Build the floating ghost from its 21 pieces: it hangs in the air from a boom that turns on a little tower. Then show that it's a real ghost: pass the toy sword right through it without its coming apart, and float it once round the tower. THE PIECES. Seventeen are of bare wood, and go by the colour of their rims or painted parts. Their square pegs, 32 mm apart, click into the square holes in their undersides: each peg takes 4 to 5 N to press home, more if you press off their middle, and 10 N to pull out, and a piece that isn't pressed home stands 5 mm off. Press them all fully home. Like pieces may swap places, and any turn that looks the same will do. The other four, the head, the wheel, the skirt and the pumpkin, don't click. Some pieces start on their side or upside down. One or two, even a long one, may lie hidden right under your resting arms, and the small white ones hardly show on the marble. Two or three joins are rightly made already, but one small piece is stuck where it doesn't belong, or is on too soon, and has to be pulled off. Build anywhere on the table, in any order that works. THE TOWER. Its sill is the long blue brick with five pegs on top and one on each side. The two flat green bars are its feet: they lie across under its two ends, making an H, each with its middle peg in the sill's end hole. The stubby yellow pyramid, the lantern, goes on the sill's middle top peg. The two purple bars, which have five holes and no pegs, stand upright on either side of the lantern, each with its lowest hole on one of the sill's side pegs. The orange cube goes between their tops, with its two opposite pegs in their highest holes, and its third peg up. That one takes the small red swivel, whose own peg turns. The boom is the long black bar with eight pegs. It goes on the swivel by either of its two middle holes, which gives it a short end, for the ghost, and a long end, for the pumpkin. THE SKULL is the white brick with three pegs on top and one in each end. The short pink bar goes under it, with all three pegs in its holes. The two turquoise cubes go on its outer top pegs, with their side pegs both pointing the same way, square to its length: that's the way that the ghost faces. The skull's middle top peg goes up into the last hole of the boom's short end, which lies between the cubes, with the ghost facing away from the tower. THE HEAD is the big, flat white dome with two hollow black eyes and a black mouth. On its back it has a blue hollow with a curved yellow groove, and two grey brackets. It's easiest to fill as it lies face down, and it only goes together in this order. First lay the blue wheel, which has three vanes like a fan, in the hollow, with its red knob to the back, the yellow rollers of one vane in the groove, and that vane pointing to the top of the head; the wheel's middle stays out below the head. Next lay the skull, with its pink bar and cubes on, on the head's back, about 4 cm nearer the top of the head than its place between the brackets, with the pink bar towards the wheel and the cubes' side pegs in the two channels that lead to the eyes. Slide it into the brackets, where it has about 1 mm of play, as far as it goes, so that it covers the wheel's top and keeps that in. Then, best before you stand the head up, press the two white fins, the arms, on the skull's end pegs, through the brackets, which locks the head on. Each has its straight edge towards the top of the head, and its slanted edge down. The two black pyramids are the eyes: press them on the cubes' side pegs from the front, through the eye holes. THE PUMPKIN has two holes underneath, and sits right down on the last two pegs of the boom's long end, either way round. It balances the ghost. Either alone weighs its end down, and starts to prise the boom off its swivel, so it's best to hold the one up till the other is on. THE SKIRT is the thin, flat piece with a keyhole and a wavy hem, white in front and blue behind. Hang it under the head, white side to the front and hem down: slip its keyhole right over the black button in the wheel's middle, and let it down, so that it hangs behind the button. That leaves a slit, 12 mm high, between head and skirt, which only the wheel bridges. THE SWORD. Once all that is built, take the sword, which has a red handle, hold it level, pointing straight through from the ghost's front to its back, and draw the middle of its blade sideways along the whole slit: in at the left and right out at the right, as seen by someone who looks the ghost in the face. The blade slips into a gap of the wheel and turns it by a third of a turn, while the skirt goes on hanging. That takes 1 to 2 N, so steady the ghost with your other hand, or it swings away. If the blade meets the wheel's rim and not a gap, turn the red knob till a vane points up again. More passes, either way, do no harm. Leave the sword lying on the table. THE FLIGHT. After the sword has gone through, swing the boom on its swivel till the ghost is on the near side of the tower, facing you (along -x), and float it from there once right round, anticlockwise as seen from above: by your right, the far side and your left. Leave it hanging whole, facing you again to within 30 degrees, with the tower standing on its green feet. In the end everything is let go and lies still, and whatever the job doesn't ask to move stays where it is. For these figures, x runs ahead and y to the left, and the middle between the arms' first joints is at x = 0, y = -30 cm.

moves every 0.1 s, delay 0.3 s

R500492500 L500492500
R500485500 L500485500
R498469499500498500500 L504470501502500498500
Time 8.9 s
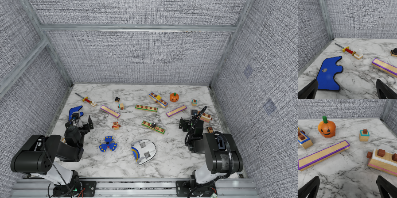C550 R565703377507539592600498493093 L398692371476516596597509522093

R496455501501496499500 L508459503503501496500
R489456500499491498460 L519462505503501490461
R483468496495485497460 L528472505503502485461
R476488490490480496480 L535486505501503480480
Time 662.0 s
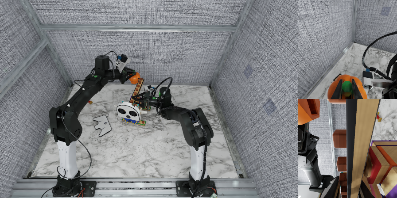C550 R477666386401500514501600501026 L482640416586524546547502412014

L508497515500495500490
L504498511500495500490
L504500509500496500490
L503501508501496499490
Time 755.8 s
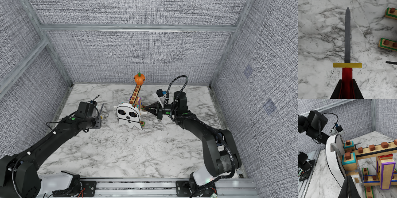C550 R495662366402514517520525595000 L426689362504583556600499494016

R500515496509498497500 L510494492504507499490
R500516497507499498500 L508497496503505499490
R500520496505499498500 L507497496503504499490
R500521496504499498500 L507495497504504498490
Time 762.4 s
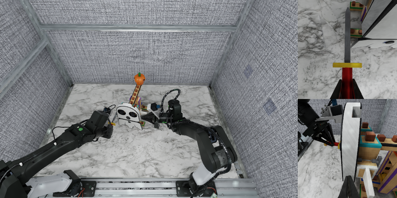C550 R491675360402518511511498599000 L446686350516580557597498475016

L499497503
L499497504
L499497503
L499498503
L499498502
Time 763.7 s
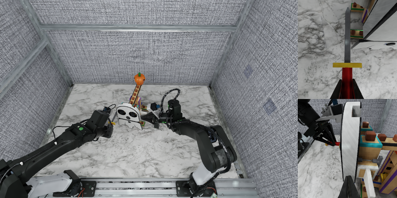C550 R491675359402517510510499599000 L446686351515580558597499476016

L507501498
L507501499
L507500500
L508499501
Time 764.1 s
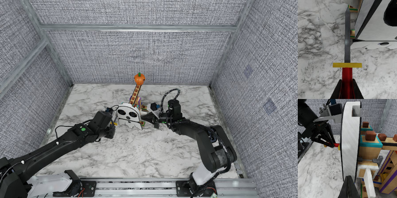C550 R491675359402518510510499599000 L449686350515580558597499476016

L508498501
L508498501
L508498500
L508499500502499500490
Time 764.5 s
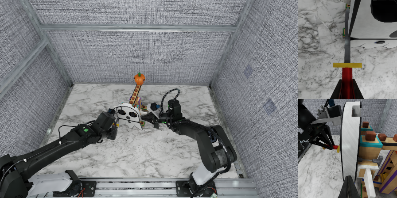C550 R491675359402518510510499599000 L452687349515580558597500476016

L508499500
L508499501
L508499501
L509498501502498499490
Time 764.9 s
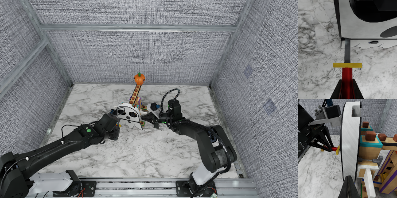C550 R491675359402518510510499599000 L455687348515580558597500476016

L509498501502498499490
L508498501502498499490
L508498502
L508498501
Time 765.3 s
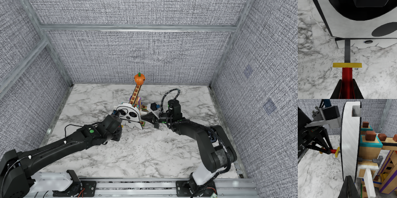C550 R491675359402518510510499599000 L458687348515580559597500475016

L508498501
L508498501
L505498501
L505498501
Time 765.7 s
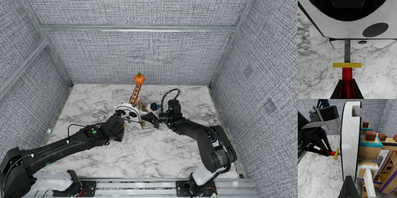C550 R491675359402518510510499599000 L461687347515579559597499476016

L505499501
L506499500
L504500500
L504499500
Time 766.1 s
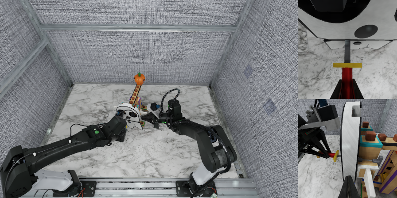C550 R491675359402518510510499599000 L463687347516579560597499476016

L505499500
L506499499
L505499499
L504500499
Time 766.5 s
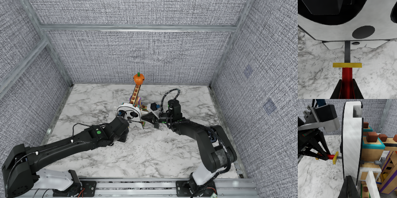C550 R491675359402518510510499599000 L465687347516579560597498476016

L504501499
L505501498
L504501498
L504500498
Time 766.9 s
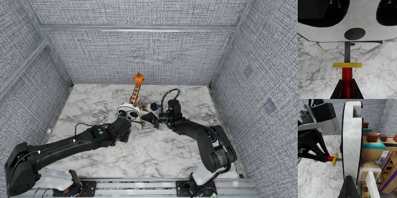C550 R491675359402518510510499599000 L468686346516578560597498476016

L506500498
L507501497
L503502498
L502502498
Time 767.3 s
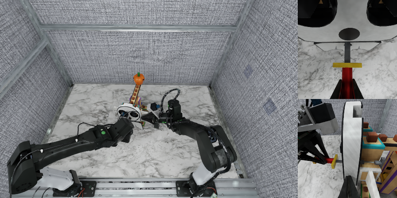C550 R491675359402518510510499599000 L470686346516578561597498477016

L502502498
L504501497
L502502497
L501503498499499503490
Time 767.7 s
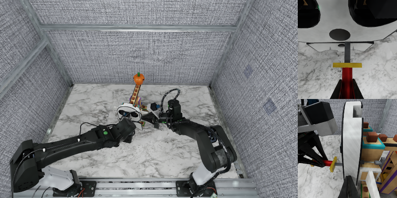C550 R491675359402518510510499599000 L472686346517578560597497476016

L501503498499499503490
L503503497499499503490
L501503497500499503490
L501503497500499503490
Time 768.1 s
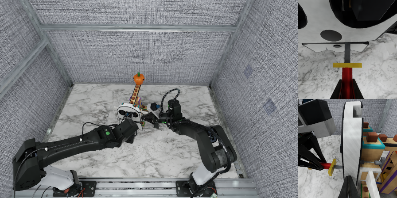C550 R491675359402518510510499599000 L475685345517578560597497476016

L500503498500499504490
L503503498499499504490
L501503498499499504490
L500504498500499504490
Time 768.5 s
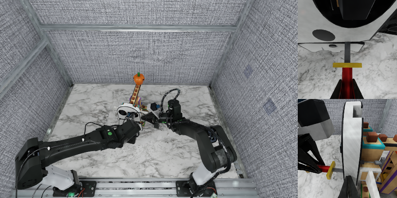C550 R491675359402518510510499599000 L477685344518578561597497476016

L499504497500499504490
L501503497500498504490
L499503498500498503490
L499503499500498503490
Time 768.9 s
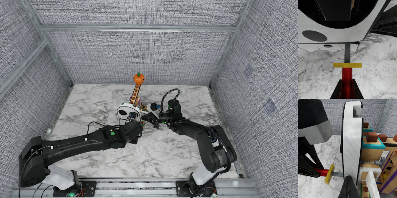C550 R491675359402518510510499599000 L480685344518578560597497476016

L499503499500498504490
L502503498500499504490
L500503498500499504490
L499503498500499504490
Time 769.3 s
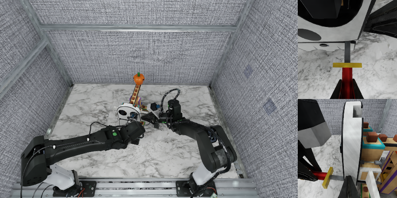C550 R491675359402518510510499599000 L482685343518578560597496476016

L499503498500499504490
L501503498500499504490
L499504498500499504490
L499504498500498504490
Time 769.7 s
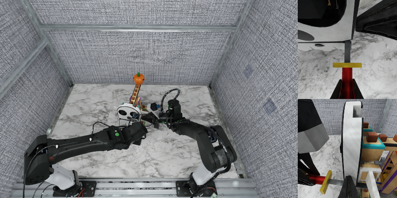C550 R491675359402518510510499599000 L484685343518578560597496476016

L499504498500498504490
L501503498500498504490
L499503499500499504490
L498503499500499505490
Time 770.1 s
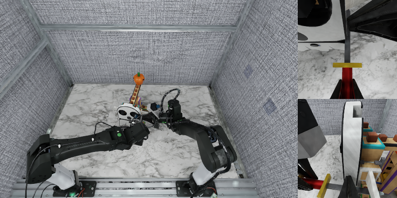C550 R491675359402518510510499599000 L486685342518578560597496476016

L499504499500499505490
L501504498500499505490
L499504498500499505490
L498504498500498505490
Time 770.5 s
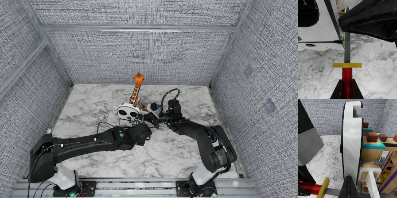C550 R491675359402518510510499599000 L489685342518578560597496476016

L498504498500498504490
L500504498500498504490
L498504498500499505490
L498504499501499505490
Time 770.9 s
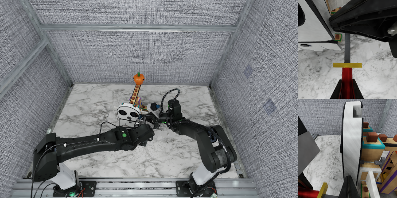C550 R491675359402518510510499599000 L491685341518578560597496476016

L498504499501499505490
L500504498500499505490
L498504499500499505490
L497503499500499504490
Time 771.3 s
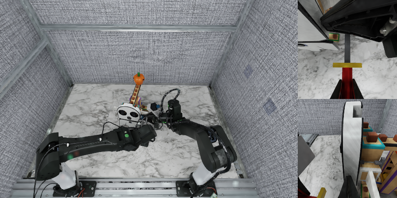C550 R491675359402518510510499599000 L493685341518578560597496476016

L496504499500498505490
L495504499500498505490
L495504499501499505490
L492505499501499505490
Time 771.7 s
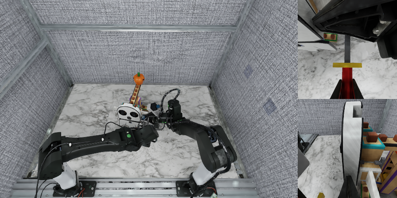C550 R491675359402518510510499599000 L495685340519578560597495476016

L491505500501499505490
L491505500500499505490
L491505500500499505490
L491505500500499505490
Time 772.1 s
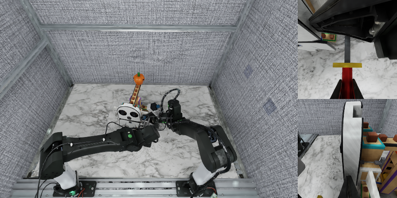C550 R491675359402518510510499599000 L496685340518578560597495476016

L491505500500499505490
L491505500500499505490
L492505500500499505490
L494504500500499504490
L496503500
L498502500
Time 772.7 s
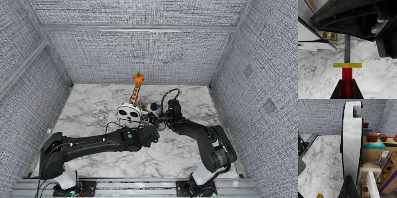C550 R491675359402518510510499599000 L495685340517578560597497476016

hold
hold
hold
R507499499 L498501494
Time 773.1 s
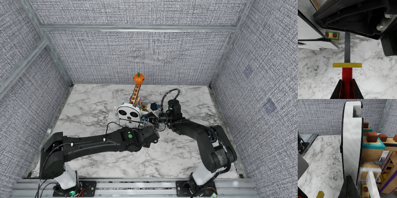C550 R491675359402518510510499599000 L494686340515579560597499477016

R513498499 L497501487
R526496496 L494501473
R538493494 L490501462
R532491491 L487501468
R529493487499500499500 L483497468
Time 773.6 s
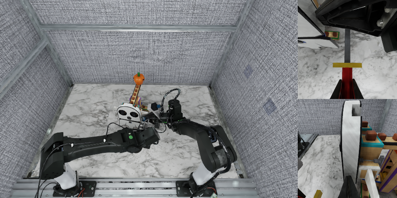C550 R492676360402518511511500599000 L495686338515579560597500477016

R528497486495503497500 L482495467500497498490
R523499486495503497500 L481497473500497499490
R524501489492507495500 L473500473500496500490
R523505489489510494500 L463504476500494501490
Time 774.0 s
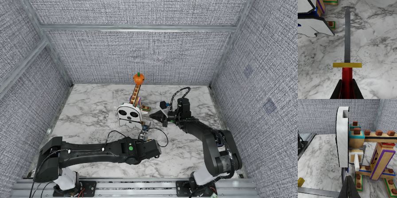C550 R503673361403518514514499599000 L495687326516579559597500475016

R520506490489510494500 L462504481500494501490
R521507493490512493500 L457505487500492501490
R520510494489513493500 L454507493501491501490
R522511495488514492500 L447511495501490502490
